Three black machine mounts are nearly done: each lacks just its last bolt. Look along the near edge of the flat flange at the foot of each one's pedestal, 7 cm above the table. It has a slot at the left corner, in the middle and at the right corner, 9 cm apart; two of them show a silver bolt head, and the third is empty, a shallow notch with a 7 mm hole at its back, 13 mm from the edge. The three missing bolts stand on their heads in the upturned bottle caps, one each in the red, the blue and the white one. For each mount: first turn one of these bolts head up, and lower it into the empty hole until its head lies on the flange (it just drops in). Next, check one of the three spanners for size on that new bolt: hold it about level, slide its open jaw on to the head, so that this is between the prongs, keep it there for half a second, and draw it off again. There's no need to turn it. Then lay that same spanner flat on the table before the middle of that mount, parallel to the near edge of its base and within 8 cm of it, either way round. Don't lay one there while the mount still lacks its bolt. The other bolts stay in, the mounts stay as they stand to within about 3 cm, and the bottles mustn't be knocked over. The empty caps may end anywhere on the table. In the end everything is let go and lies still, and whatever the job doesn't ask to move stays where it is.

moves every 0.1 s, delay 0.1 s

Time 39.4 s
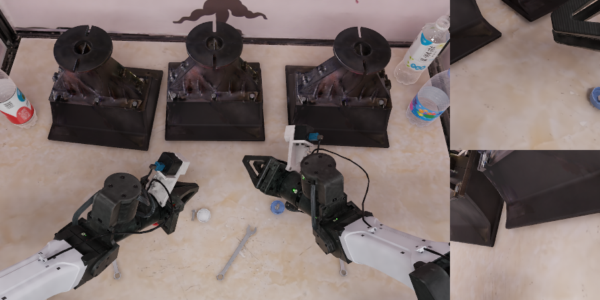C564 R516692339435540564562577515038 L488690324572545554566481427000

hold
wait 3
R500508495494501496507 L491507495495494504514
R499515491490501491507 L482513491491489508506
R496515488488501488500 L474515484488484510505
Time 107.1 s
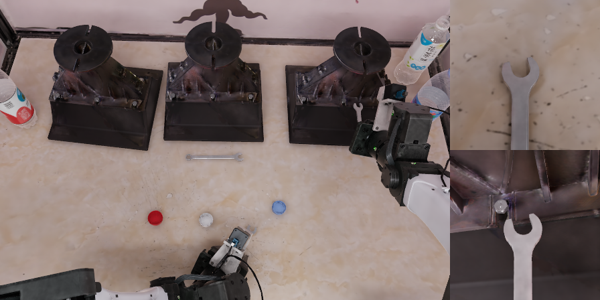C564 R577693361493565575598520492008 L510718298544565562583498444034

L498502499
L499502499
L499502499
L499502499
L499502499
L499502499
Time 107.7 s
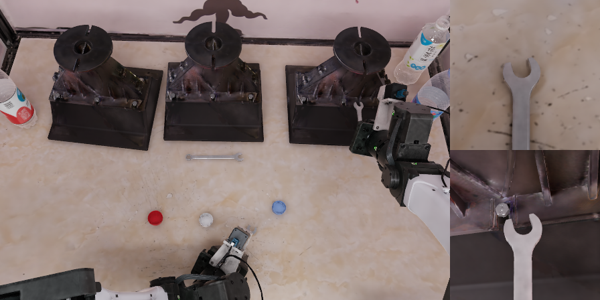C564 R577692361493565576598520492008 L510718298544565562583498444034

R500502499 L499502499
R500502499 L499502499
R500502499 L499502499
R500502499 L499502499
R500502499 L499502499
R500502499 L499502499
R497505509 L499502499500500501466
R494507519499501499493 L499502499500500501466
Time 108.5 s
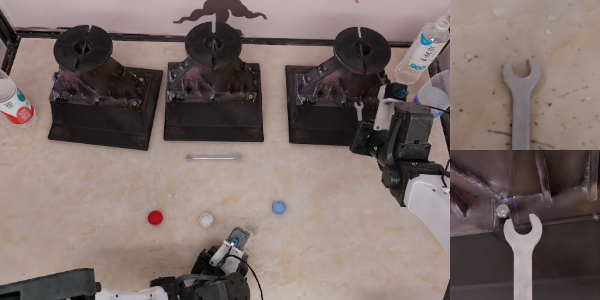C564 R577692361493565576598520492008 L509718298543565563583499444024

R490510522 L501501498500500500487
R488512521 L501501497499501500493
R493512514501501500493 L501501497499501500493
R497510512 L501501497499501500493
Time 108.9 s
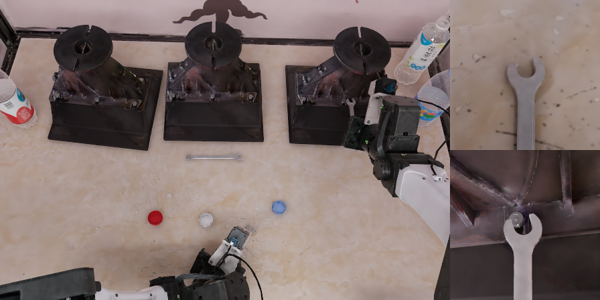C564 R574695365492566574598519493008 L509718298542565563583500445008

R500509511 L501501497
R500511508 L501501497
R499514505500501501493 L501501497
R499517502 L501501497
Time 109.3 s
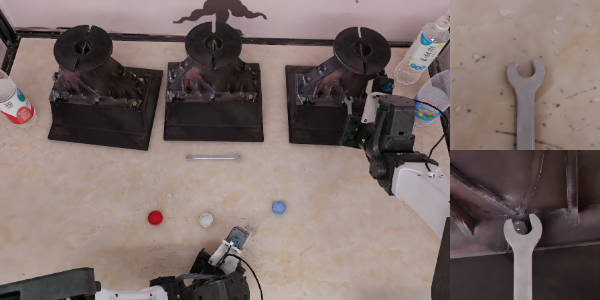C564 R573696367493565576598520492008 L509718298542565563583500445008

R499517500 L501501497
R499516499 L501501497
R499513500 L501501497
R499511501 L501501497
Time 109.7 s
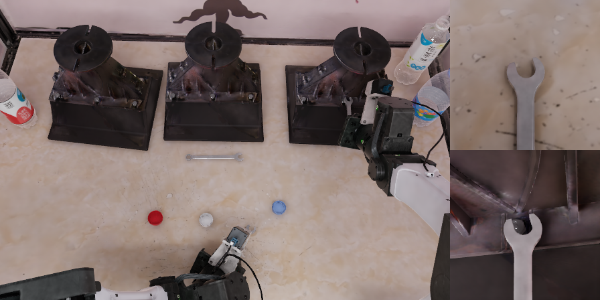C564 R573697367493564576598520492008 L509718298542565563583500445008

R500512500 L502501498
R500511499 L502500498
R499507499 L502500498
R500503499 L502500498
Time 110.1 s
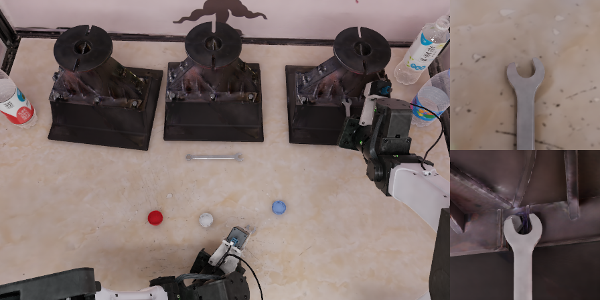C564 R573699367493565576598520492008 L509718298542565563583500445008

R500503499 L502500499
R500503499
R500503499
R500503498
R500503498
R500503498
R500503498
R500503498
R500503498
R500502498
R500503498
R500502498
R500502499
R500502499
R500502499
R500502499
R500502499
R498503499498499499493 L499497498499500501493
R496503499499498497493 L496493497499500503493
R494503498499498496493 L493483499
R493503497499497496493 L490473503499499501493
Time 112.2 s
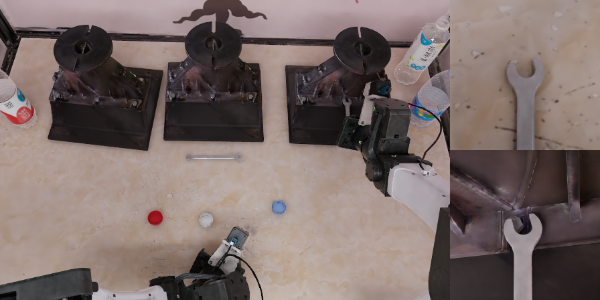C564 R573699368494564576598519491008 L508718297542567562583500444008

R492503497499496496493 L473469514500496498493
R490503496499494496493 L460465526501493495493
R490503496499494497493 L445466537503490493493
R491504495499493497493 L442467540504491493493
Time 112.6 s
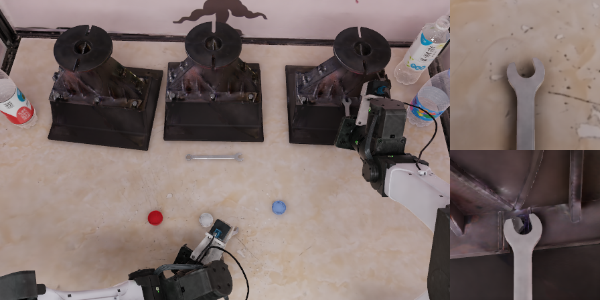C564 R573699368497564577598516491008 L497714299538573557585497447009

R494504496499490494493 L441470539504492493493
R495505496499487490493 L441471539505493494493
R497505497499485488493 L442470539506494494493
R498505497499484486493 L443470539506496495493
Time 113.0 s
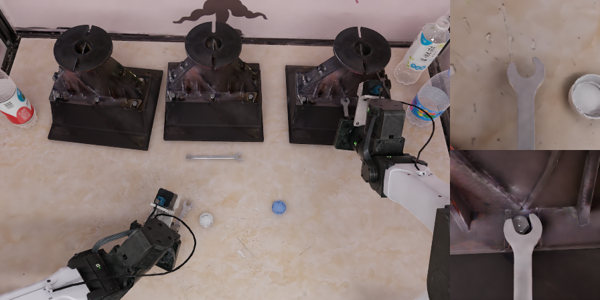C564 R573699368497564577600509496008 L474709310534573559591491460008

R499505498499487490493 L442469540507496496493
R499502501499490494493 L441469541508497497493
R499500504499493497493 L440468542509497499493
R500498508499495499493 L440462547511497500493
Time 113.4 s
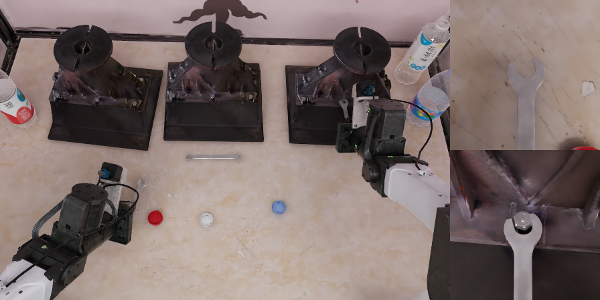C564 R573700368497565576600499505008 L451706320529575560595484474008

R500498507499496500493 L438459551513497501493
R500498505500496500493 L434460551512497502493
R499498503500496500493 L430463550511496504493
R499498503500496500493 L428463549511496505493
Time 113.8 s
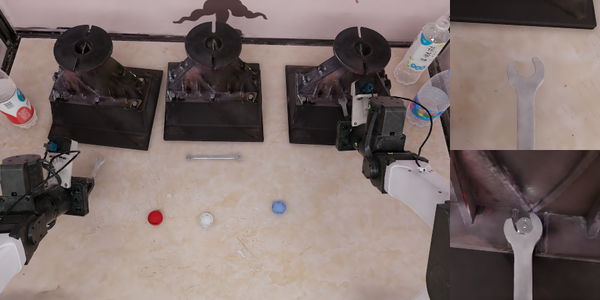C564 R573700369496565576600499507008 L429701332525575562597480486008

R499498503500497500493 L428464552511495507493
R499498503500497501493 L427465554511493508493
R498498503 L446471556511493507493
R498499502 L464477555510493506493
